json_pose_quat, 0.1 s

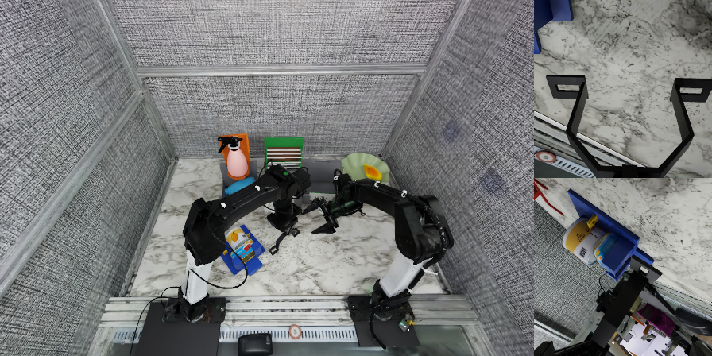R 260 -93 129, -19 84 -50, -62 -50 -60, 78. L 213 -4 160, -16 -13 -98, 64 -77 0, 8. Camera -156 56 856, 66 1 -75, -1 -100 -2
{"right": {"position": [0.260, -0.093, 0.129], "rotation": [0.435, -0.831, 0.248, 0.243], "gripper": 0.078}, "left": {"position": [0.213, -0.004, 0.160], "rotation": [0.035, 0.936, 0.336, -0.098], "gripper": 0.008}}

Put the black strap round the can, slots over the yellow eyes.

{"right": {"position": [0.258, -0.078, 0.125], "rotation": [0.428, -0.850, 0.222, 0.212]}, "left": {"position": [0.207, 0.042, 0.179], "rotation": [0.022, 0.939, 0.337, -0.063], "gripper": 0.000}}
